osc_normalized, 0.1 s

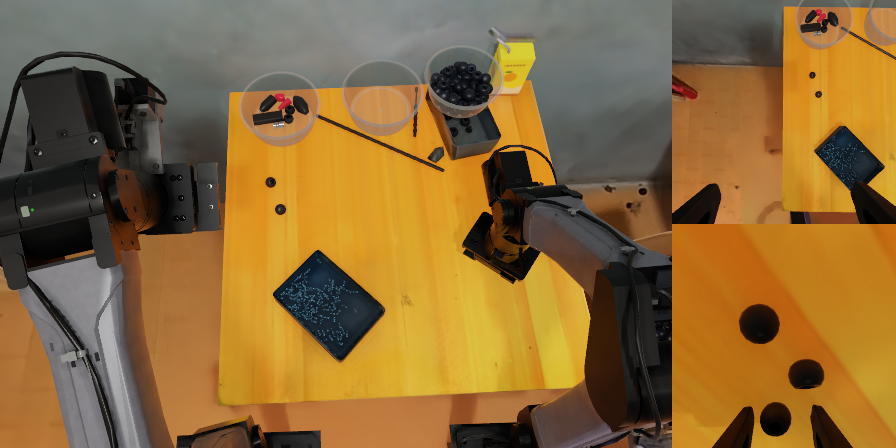R 291 -194 14, 10 -8 -99, -61 -80 1, 41. L 275 246 317, 48 2 -88, 2 -100 -1, 92. Camera 8 59 834, 40 0 -92, -4 -100 -2

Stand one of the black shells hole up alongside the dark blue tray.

[0.000, 0.000, 0.000, 0.000, 0.000, 0.000, 0.12, 0.000, 0.000, 0.000, 0.000, 0.000, 0.000, -1.00]
